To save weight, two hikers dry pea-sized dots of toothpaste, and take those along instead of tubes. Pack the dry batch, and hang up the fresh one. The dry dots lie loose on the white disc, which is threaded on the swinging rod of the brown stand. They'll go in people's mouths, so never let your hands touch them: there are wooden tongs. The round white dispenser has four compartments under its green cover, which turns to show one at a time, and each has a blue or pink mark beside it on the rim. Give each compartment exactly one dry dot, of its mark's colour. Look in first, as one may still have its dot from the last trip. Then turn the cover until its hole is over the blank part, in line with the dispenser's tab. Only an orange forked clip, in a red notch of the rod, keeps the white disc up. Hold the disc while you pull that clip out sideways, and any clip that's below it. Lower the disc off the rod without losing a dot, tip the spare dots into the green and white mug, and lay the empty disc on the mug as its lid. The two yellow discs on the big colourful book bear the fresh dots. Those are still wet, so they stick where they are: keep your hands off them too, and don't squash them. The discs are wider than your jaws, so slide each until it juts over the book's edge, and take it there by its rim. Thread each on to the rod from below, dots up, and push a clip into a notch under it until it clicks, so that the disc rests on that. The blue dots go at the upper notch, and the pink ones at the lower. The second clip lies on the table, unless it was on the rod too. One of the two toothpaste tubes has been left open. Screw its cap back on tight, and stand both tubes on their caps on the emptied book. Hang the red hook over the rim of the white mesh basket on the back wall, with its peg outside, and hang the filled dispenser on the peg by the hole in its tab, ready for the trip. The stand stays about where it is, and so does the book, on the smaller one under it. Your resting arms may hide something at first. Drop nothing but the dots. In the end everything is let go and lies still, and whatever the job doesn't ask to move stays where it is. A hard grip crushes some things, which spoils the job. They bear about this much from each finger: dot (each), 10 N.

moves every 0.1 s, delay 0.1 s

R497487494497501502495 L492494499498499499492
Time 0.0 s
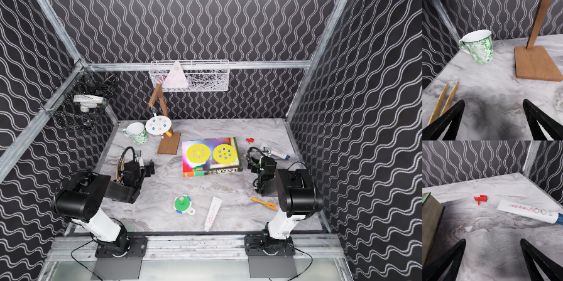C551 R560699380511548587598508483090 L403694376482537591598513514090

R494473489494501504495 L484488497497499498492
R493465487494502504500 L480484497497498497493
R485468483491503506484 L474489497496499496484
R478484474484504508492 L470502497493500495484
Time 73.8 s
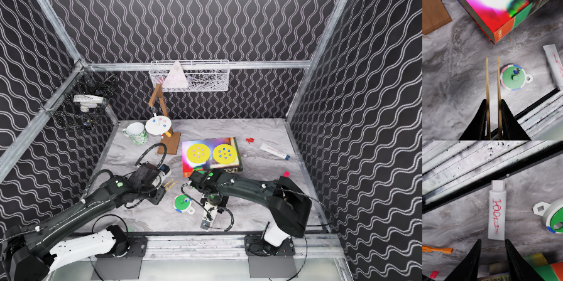C551 R498695316502600502407501538040 L441680332525588541586500449020

R472500507501513501500 L479509515504495499500
R472500507501514501500 L481508516505496498500
R471500507500515501500 L479509518506495498500
R464500509501517501500 L470511522506492498500
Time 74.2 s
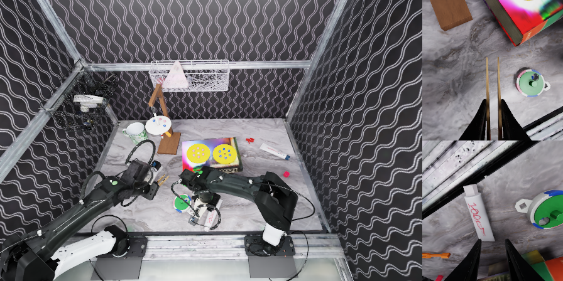C551 R489696319502600502413501550040 L431682338520586546591502458020

R473501506500514501500 L481508515505495498500
R474501504500514501500 L482507516506496498500
R473501505500515500500 L480508519506495498500
R465502507500517501500 L471511523507492498500
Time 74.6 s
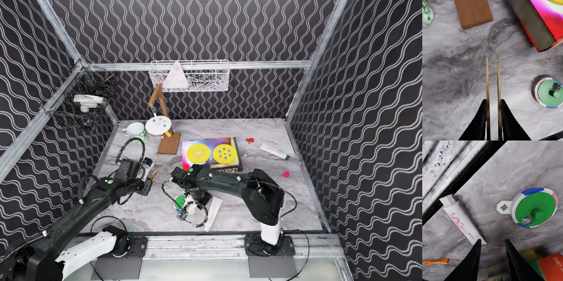C551 R481696321502600503421500561040 L421685344514584552595503468020

R473502504500513501500 L481509517505495498500
R476503504500514500500 L482509517506496498500
R475502504500515500500 L479508519507496497500
R467503506500517501500 L470511523507493497500
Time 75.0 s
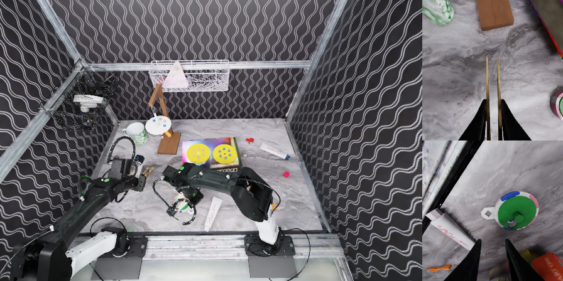C551 R473697324503600503430500572040 L412687349509582557598504478020

R476503504500513500500 L480509517506495498500
R481505502500512500500 L483507518507496498500
R483506502500512500500 L480506520508496498500
R478508503500513500500 L470509523508493498500
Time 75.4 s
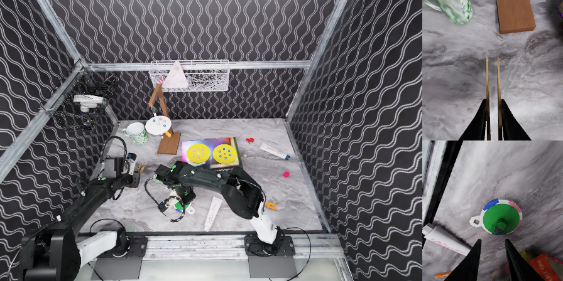C551 R466698325503600502440500580040 L402690355504579561599505488020

R481507502500509500500 L479507517507495498500
R488511500500506500500 L481506517508496498500
R494514499500503500500 L478505520509495498500
R495517499 L470508523509492498500
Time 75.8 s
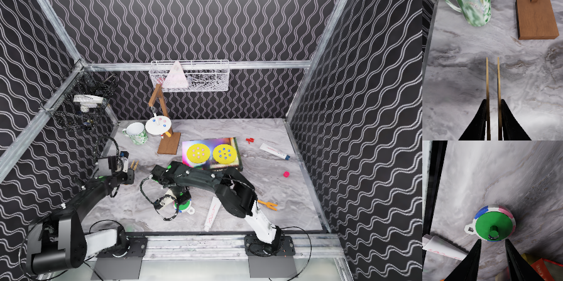C551 R462700326503600502447500585040 L392692360498576564600504498020

R495517499 L479506517507495498500
R494514499 L479503518509495499500
R493510500 L476501521510494499500
R493507500 L468504524510491499500
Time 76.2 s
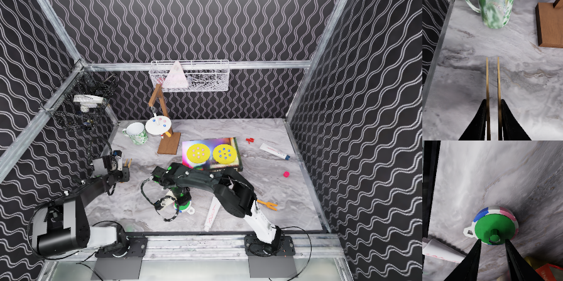C551 R462702326504600502448501586040 L383696364492574567600504508020

R494507499 L478501520509494498500
R494507499 L477499523511494499500
R495507499 L474498527513493499500
R497505499 L477499524511494499500
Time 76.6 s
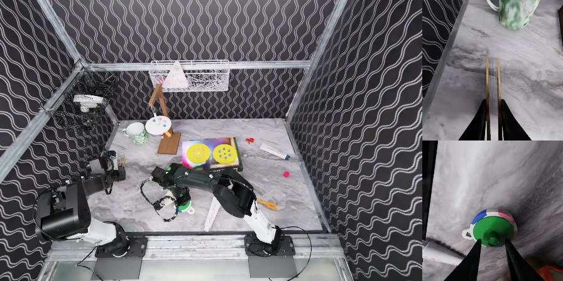C551 R461703326503600502448500586040 L374700368486572568599503517020

R499502500500500500495 L487503517509496499500
R500500500500501500495 L497503513509499499500
R500500500500500500494 L501509510508500499500
R500500500500500500494 L503516506506500499500
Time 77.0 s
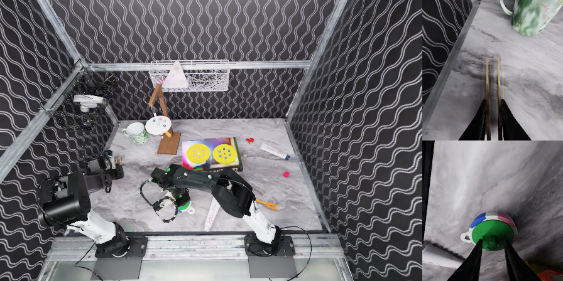C551 R460704326503600502449500586035 L368704372482569571598503522020

R501500500500500500494 L504513502504501498500
R501500500500500500494 L504505501504501498500
R501500500500500500494 L504498502504501499525
R500499500500500500494 L504499500503501498525
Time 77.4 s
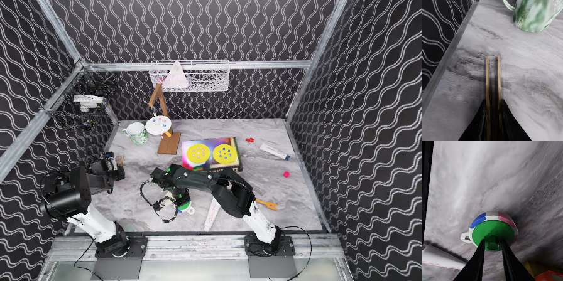C551 R461704326503600502449500586026 L368707373482567572598502522026

R500499500500500500494 L505501499502501498513
R500499500500500500494 L505501498
R500499500500500500494 L504502498
R500499500500500500494 L503501498
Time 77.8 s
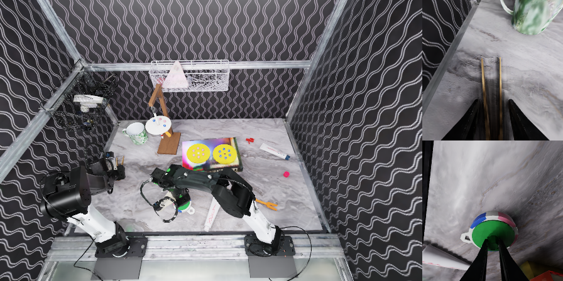C551 R461705326503600502449500586017 L369707373483566573598501521045

R500499500500500500494
R500499500500500500495
R500499500500500500495
R500499500500500500495
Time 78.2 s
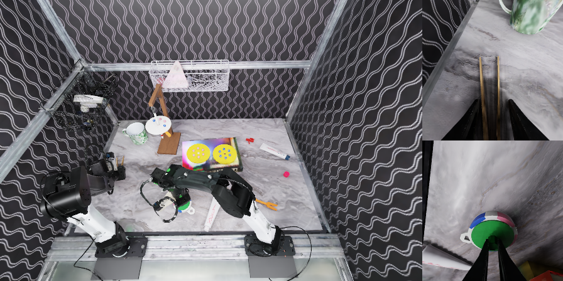C551 R461705326503600502449500586015 L369707373484566573598500521045

R500499500500500500507 L500490497
L501482495
L501476494
L502477493
L502484493
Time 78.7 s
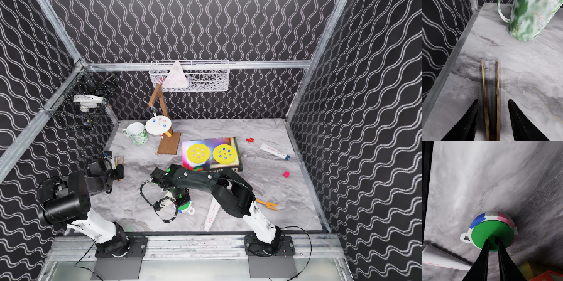C551 R461705326503600502449500586015 L369702372483564575598500521045

L502489494
L501490495
L500488497
L499486499
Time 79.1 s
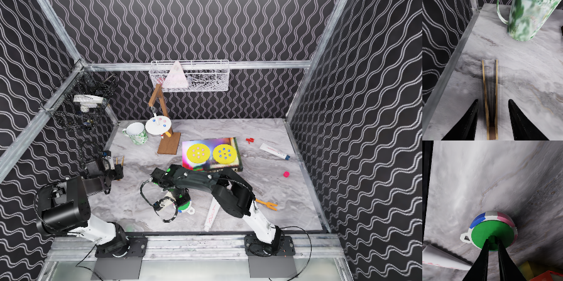C551 R461705326503600502449500586015 L370699369484566573598500521045

R500501500 L499487501
R500504500 L499489503
R500504500500514500500 L499491504
R500504500500528500500 L499491504
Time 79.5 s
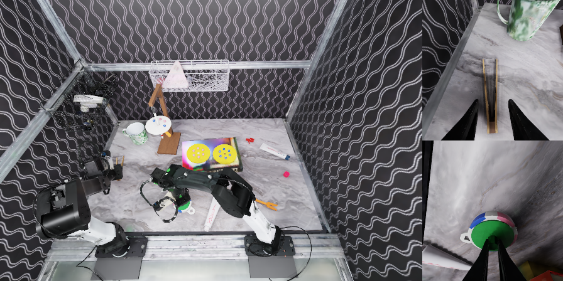C551 R461705326503600502450500587015 L370698368484567573598499522045

R500504500500540500500 L498490504
R500504500500546500500 L498490505
R500504500500549500500 L498491504
R500504500500550500500 L499495502
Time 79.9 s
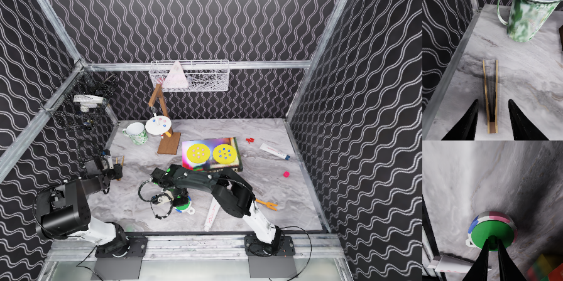C551 R461704326504600501482500598015 L370697369484566573598500522045

R500504500500551501500
R500504500500551501500
R500504500500551501500
R500504500500552501500
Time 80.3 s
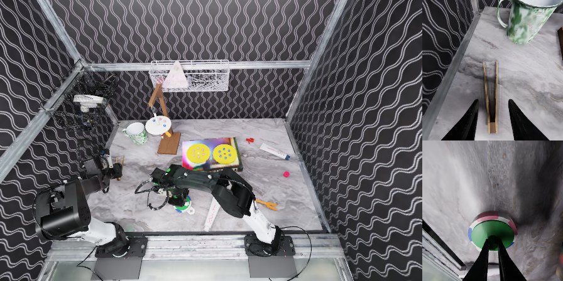C551 R461704325504600499535500594015 L370696369484566573598500521045

R500504500500538500500
R501504501500524500500
R501504501501512500500
R501504501501506500500
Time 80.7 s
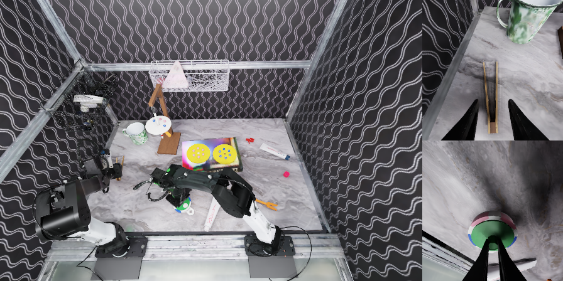C551 R461704325504600497560500580015 L370696369484566573598500521045

R501504501501503500500
R501504501
R501504501
R501504501
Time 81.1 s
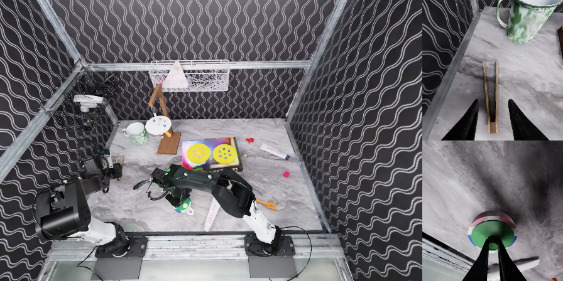C551 R461704325503600497564500577015 L370696369484566573598500521045

R501504501
R501504501
R501503501
R502504500
R502504500
R502504500
R502503500
R502504500
R502504500
R502504500
R502503500
R502504500
R502501500
R502498500
R502495500
R501493501
R501493501
R501493501
R501493501500482499500
R501493501500464499500
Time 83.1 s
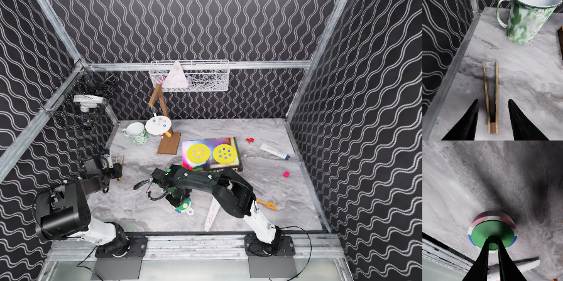C551 R461704325503600498563500578015 L370696370484566573598500521045

R500493501501449500500
R499493502501441500500
R499493502501437500500
R498493502501435500500
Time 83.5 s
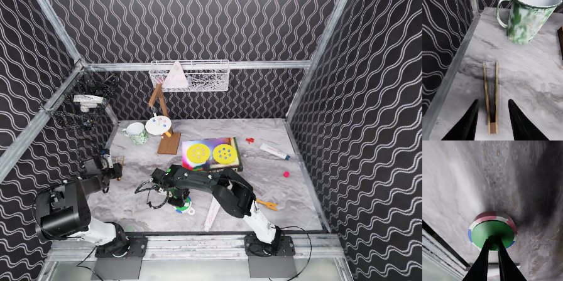C551 R461704325504600499524500597015 L370696370484566573598500521045

R498493502501434500500
R498493502501433501500
R498493502501433501500
R497493503501433501500
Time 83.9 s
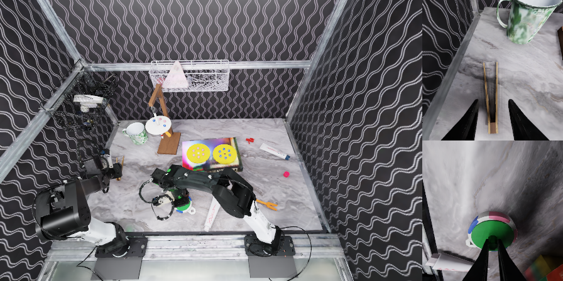C551 R461704325504600501464500593015 L370696370484566573598500521045

R497495502501451501500
R497497502501468501500
R497500502500483501500
R497502502500490501500
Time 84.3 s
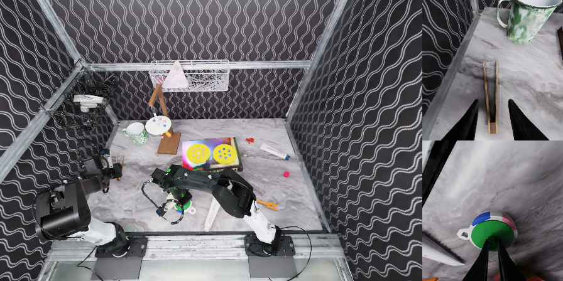C551 R461704325503600502427500569015 L370696370484566573598500521045

R497502502500494501500
R497502502500496501500
R497502502
R497502502
